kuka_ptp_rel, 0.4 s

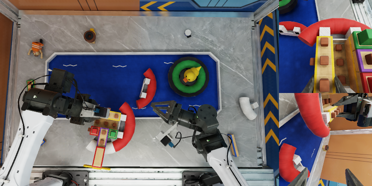R joints 17 84 37 22 -51 -101, 313 -73 173, 32 91 -25, 22 18 96, 62. L joints -13 103 89 -80 39 87, 292 135 169, -17 -60 -78, -98 16 9, 31. Camera 301 -10 860, 10 -1 -100, 1 -100 1

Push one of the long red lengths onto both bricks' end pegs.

R: PTP_REL {A1 0.00, A2 -0.10, A3 0.16, A4 -0.43, A5 0.14, A6 -0.37}
R: GRIP(62.3)
L: PTP_REL {A1 -5.61, A2 -0.70, A3 -7.89, A4 11.34, A5 2.48, A6 -3.95}
L: GRIP(0.0)
